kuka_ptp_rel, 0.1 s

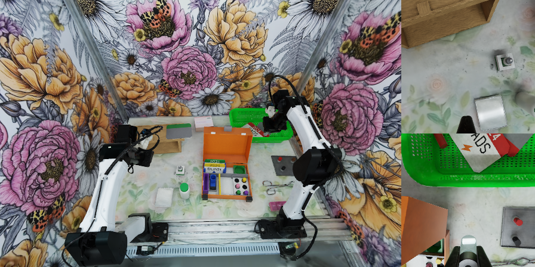R joints 0 108 113 -80 -2 2, 406 -289 231, 28 5 -96, -2 -100 -6, 17. L joints 1 64 69 -68 7 15, 253 291 235, 46 -12 -88, -25 -97 0, 0. Camera -155 65 881, 65 -2 -76, -2 -100 0

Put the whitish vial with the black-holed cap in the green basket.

R: PTP_REL {A1 -0.52, A2 1.58, A3 0.91, A4 0.99, A5 -0.28, A6 -1.00}
R: GRIP(0.0)
L: GRIP(0.1)
